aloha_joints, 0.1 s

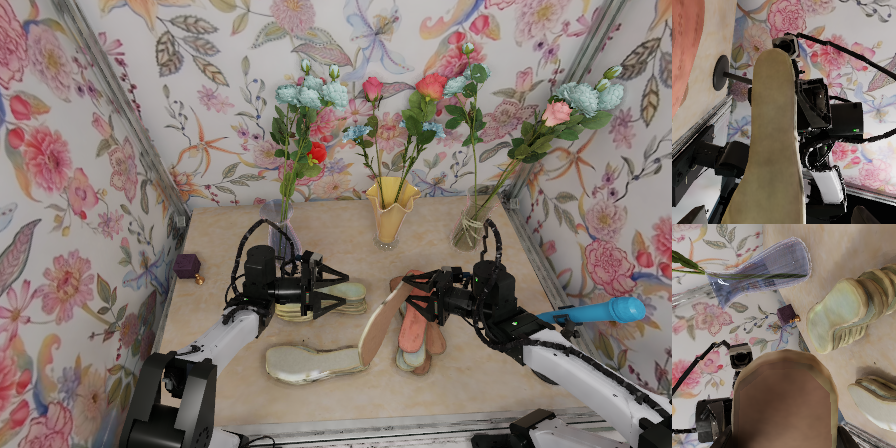R joints 19 67 36 6 -34 94, 298 -93 202, 52 78 -34, -44 -10 -89, 48. L joints -14 88 47 20 75 -83, 291 62 227, 0 -100 -9, 21 -9 97, 72. Camera -80 79 883, 65 -2 -76, -5 -100 -2
[-0.250, 1.541, 0.822, 0.350, 1.314, -1.443, 0.77, 0.339, 1.167, 0.623, 0.113, -0.602, 1.640, 0.52]

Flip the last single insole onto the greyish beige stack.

[-0.250, 1.541, 0.822, 0.350, 1.314, -1.443, 0.78, 0.343, 1.480, 0.587, 0.792, -0.768, 1.811, 0.36]
